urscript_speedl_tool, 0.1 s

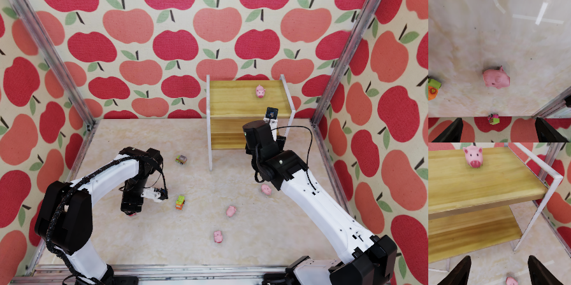R 167 576 488, 24 47 85, 96 -2 -27, 65. L -304 796 365, -39 92 -9, 13 -5 -99, 81. Camera 890, 0 78 63, 100 0 0

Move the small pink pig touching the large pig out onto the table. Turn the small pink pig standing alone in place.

speedl(in_tool([-0.134, 0.023, 0.044, -0.24, 0.03, 0.16]), a=5) # right
rq_move(61) # right
speedl(in_tool([0.022, 0.000, 0.077, 0.00, 0.00, 0.00]), a=5) # left
rq_move(31) # left
